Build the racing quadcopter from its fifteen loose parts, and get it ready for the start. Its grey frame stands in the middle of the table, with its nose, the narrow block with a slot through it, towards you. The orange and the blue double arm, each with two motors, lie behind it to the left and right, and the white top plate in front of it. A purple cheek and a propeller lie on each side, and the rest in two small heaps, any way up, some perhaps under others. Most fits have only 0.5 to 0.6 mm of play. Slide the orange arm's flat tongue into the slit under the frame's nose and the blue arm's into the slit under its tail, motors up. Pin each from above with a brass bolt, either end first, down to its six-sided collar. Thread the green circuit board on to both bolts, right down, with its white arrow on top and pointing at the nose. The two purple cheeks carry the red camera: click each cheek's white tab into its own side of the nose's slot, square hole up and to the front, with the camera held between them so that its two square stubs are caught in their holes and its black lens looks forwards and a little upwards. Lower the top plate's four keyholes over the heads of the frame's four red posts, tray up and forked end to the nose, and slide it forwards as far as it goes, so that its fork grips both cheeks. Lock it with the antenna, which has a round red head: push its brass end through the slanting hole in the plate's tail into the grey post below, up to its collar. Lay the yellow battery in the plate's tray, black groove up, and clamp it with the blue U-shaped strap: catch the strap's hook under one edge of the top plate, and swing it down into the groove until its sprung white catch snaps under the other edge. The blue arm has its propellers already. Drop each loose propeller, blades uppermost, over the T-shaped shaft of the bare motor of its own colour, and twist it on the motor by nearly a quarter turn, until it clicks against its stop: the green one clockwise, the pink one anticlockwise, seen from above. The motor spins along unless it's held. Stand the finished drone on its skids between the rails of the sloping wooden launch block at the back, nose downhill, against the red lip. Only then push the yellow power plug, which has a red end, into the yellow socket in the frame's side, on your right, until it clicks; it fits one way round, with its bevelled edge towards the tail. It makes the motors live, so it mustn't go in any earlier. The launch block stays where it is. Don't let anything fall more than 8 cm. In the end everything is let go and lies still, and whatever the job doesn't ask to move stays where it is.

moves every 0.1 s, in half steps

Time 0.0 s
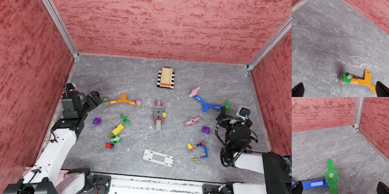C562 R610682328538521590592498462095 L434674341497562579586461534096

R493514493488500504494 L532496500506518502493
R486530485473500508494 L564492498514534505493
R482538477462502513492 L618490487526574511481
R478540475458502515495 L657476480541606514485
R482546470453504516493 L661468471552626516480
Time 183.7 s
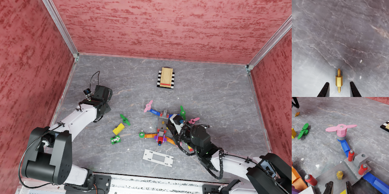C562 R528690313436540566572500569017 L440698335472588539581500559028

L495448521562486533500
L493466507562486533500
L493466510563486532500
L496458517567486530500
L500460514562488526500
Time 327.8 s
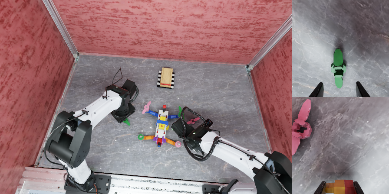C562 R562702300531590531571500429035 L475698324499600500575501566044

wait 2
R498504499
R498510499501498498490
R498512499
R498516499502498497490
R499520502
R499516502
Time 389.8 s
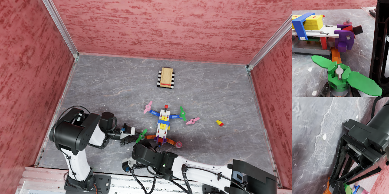C562 R493696290455573552453431555000 L498702299598521494494501400027

R494492501 L498502489
R494494501 L498504489
R494494501 L498502489
R494494501 L498502489
R494494501 L498502489
R495494507 L499504487
R496494512501504503500 L499502487
R494494513 L499502487
R493494517501506503500 L497504486
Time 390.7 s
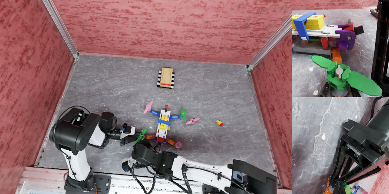C562 R492696290455573552453431556000 L498702300598522495494501400027

R491496520502506504500 L497504486
R487496523502506504500 L499504484496504499490
R488496521502504504500 L498504482496506499490
R489494516 L499502477496506499490
R490494515504502505500 L500502476494508498490
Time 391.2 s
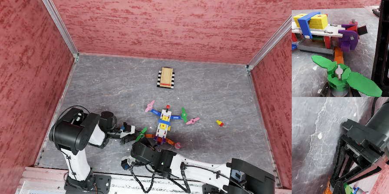C562 R492696292457573552454432557000 L497702301597522496496501400027

R489494512504502505500 L499504473494508498490
R489494512504502505500 L499504473494508498490
R489494512504502505500 L499504473494508498490
R489494512504502505500 L499504473494508498490
R489494512504502505500 L499502473494508498490
R489494512504502505500 L499504473494508498490
R489496512504502505500 L499504473494508498490
R489494512504502505500 L499504473494508498490
R489494512504502505500 L499502473494508498490
R489494512504502505500 L499502473494508498490
R501496503 L499502473494508498490
R515498493503502502500 L499504473494508498490
R530496484501502498500 L499504473494508498490
R548494477500502493500 L499502473494508498490
R554476472498500492500 L499504473494508498490
R558462469496498488500 L499504473494508498490
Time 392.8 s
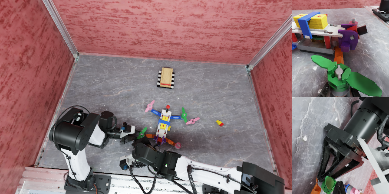C562 R489683292447564556464423553000 L497702301597522496496502400027

R600502455485492465514 L499502473494508498519
R638564438471484441506 L499502473494508498519
R699612441455482420506 L499500473492508497513
R743630452444484412500 L498492472490510493500
R774646473432492409513 L498492472490510493500
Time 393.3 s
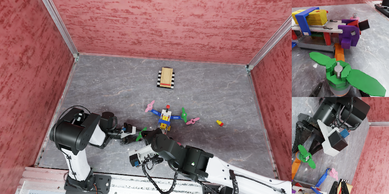C562 R503662295443559557468420551009 L498703302597525498497504400044

R774656473420496405511 L498492472490510493500
R758670465406496403516 L479494464485512494500
R739664454394498407511 L460496455481516496500
R722654461390500416517 L445488457479516495500
R710656468387504424512 L439478462481514492500
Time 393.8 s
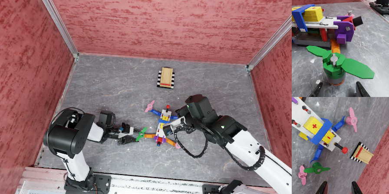C562 R541665317471583549459444571035 L493704301596527492492502400044

R695668479391508439510 L447472482485508490500
R674672484397512453500 L454466502492504487500
R630680454402508466500 L472466502491502484500
R587684424408506475500 L488466492490500483500
R541668378412496480500 L498466482487498484500
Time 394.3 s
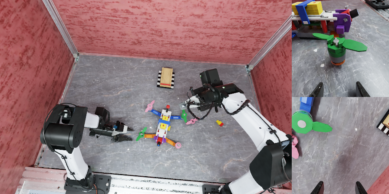C562 R565682339492594533464466587041 L487704302595529488487503401044

R513646355417490483500 L501466491489496485500
R509614353424490486500 L501466496490494483500
R513598351427492486500 L502464501490494483500
R522596352427494486500 L502466504493494483500
R528596351425494485500 L504466505495496482500
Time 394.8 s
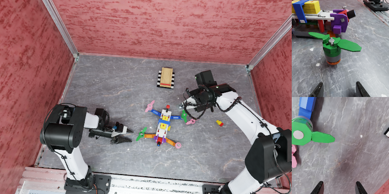C562 R563686340492595531462469587041 L486704300595528488487499401044

R528596351425494485500 L505468506497496483500
R528596351425496485500 L504474505497498486500
R528588351429496487500 L503480507501498488500
R528568358435496489500 L501488506500498493500
R527542377445498488500 L503494507
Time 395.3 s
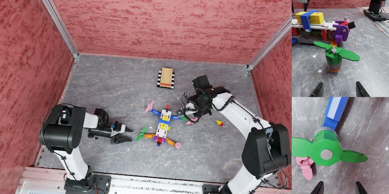C562 R564695332494598517460482590041 L487700300597522489489498401044

R522520401455498491500 L501498506
R521512417462500491500 L501502506
R521510424467500492500 L501502503
R518508435471500492500 L501502503
R516504445476500493500
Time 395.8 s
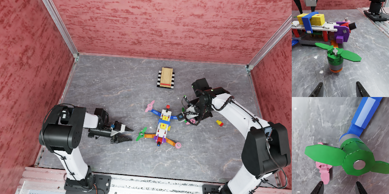C562 R565697326495600507459492591041 L487700301597521489489499401044

R514500456480500494500
R511500466485500494500
R509498477489500495500
R506498485494500498500
R505498493
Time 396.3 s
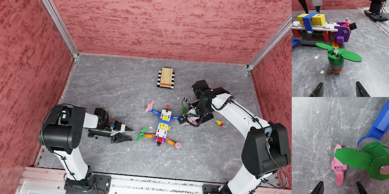C562 R566697321497600499459499591041 L487700301597521489489500401044

hold
hold
R501498503
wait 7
R497512501
R497522501
R496530499
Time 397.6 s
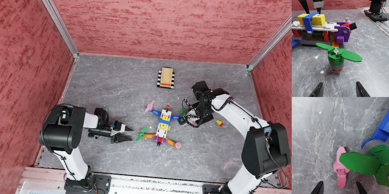C562 R566699320497600499459500591041 L487700301597521489489500401044

R495524504
R495516507
R495512507
R495516504
R495522504
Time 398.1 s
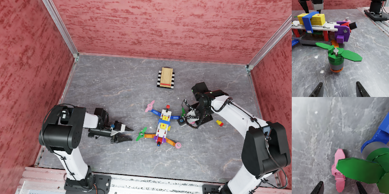C562 R566701321497600501459498591041 L487700301597521489489500401044

R495526504
R496530502
R497534498
R498532496
R497524498
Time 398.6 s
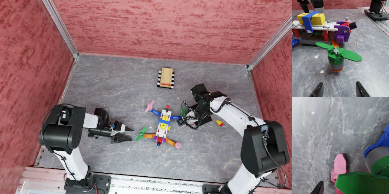C562 R566703321497600501459498591041 L487700301597521489489500401044

R496518499
R496516502
R496516499
R497516498
R497512498
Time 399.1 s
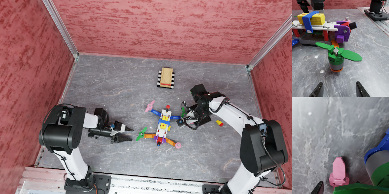C562 R566705321497600500458499591041 L487700301597521489489500401044

R498508499
hold
hold
hold
R500500500498502499471
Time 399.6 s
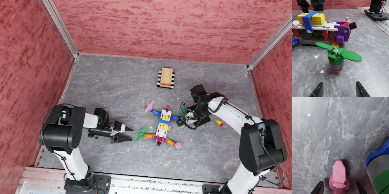C562 R566706321497600500458499591035 L487700301597521489489500401044

R500500500498502499471
R500498500498502499484
R500498500500500500488
R500498500500500500488
R500498500498500499488
hold
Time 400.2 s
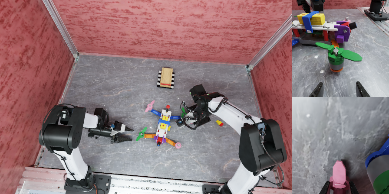C562 R566706321497600499459499591025 L487700301597521489489499401044

hold
hold
hold
R511484498
R521468495
R525458495
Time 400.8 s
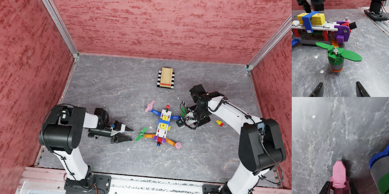C562 R566705319498600497459502591025 L487700301597521489489499401044

R526450498
R522452503507500500490
R515458506509500501490
R510468507509498501490
R509474508509498501490
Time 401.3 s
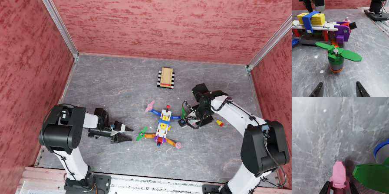C562 R568702318498600496460503592025 L487700301597521489489499401044

R509474508509498501490
R509474508509498501490
R509478508509498501490
R507486505
R503498502
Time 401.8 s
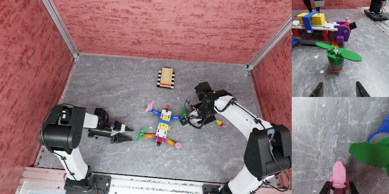C562 R569699320497600500459499591025 L487700301597521489489499401044

hold
R500504500
R500504500
R500504500
R500504500
R500504500
R500504500
R500504500
R500504500
R506492477496504499490
R511480456494508498490
R499456414494526498490
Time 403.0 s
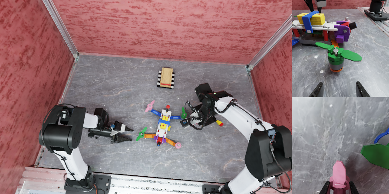C562 R570698316498600498460501592025 L487700301597521489489499401044

R483432384495542497490
R448424371499552497490
R417432374501556498490
R392456396501542503490
R382472418502528504490
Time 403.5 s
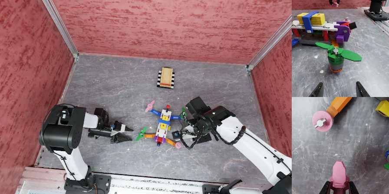C562 R555686295497600503478497597025 L487700301597521489489499401044

R394496456499518502490
R409510488499510502490
R441516515498512499490
R463520525498512499490
R477510518500508500490
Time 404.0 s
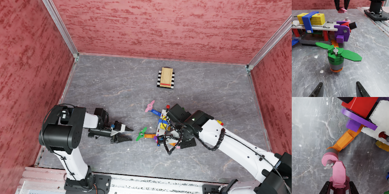C562 R543688292499600500481499598025 L487700301597521489489499401044

R481502514
R483498510
R484496509
R484496509
R484496509
R488498506
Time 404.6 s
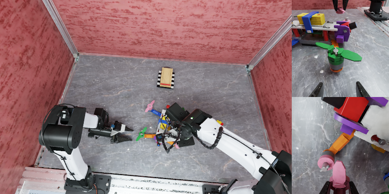C562 R541688293498600501483498598025 L487700301597521489489499401044

R493500503
R497502501
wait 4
R498504492
R498508482499502502490
R500512476
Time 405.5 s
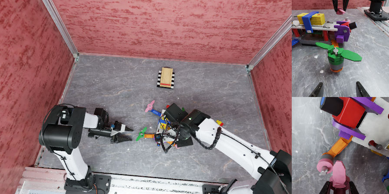C562 R540689293498600502483498599025 L487700301597521489489499401044

R505514472
R508510474499504502490
R509502477
R509500477
R509500477501500503490
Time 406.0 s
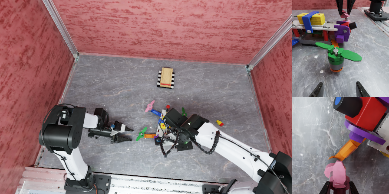C562 R540691289498600501484499599025 L487700301597521489489499401044

R509500477
R507500483
R507498486
R507496490
R507496490
R507496490
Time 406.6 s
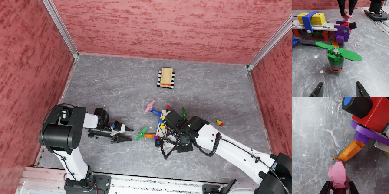C562 R540692288498600501484499599025 L487700301597521489489499401044

R507496490
R507496490
R503498492
R501500496
hold
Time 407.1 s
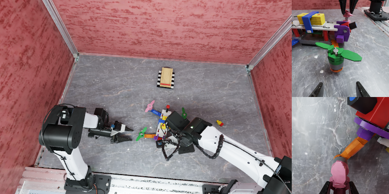C562 R541691287498600501484498599025 L487700301597521489489499401044

hold
R501502498
R504502501500502500490
R504502501
hold
R501498503
R499498504
R499498504
R499498504
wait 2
R499500504
R498504506
R497508505
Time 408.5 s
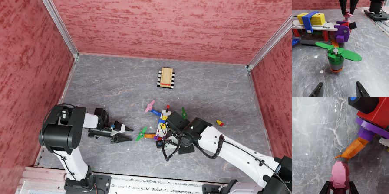C562 R541691287497600502484498599025 L487700301597521489489499401044

R497514505
R498518503500500500490
R497522501
R502524497
R503526495
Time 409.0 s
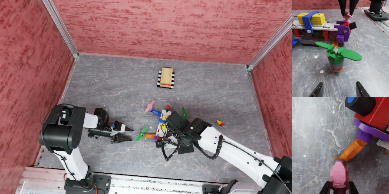C562 R541692287496600503485497599025 L487700301597521489489499401044

R505526496
R503526495
R505526496496500495490
R505526496495500494490
R505526496495500494490
R505526496495500494490
R504526498495500494490
R504524498495500494490
R504524498496500495490
R505526496495500494490
R505526496495500494490
R504524498496500495490
R504524498496500495490
R505514496495500497490
R505504496
R505492493
R505482493497502498490
R505478486
R506476480
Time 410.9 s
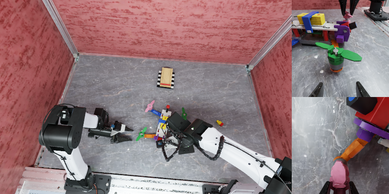C562 R541692287496600503485497599025 L487700301597521489489499401044

R506476477497502498490
R505474479
R503476478
R504476476
R503478475500496500490
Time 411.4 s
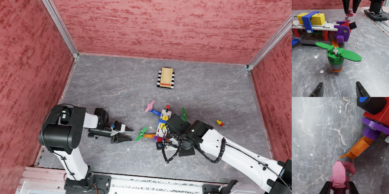C562 R541691284497600502486498599025 L487700301597521489489499401044

R504480476
R505482482
R506484487
R507484490
R506484492
R506484492
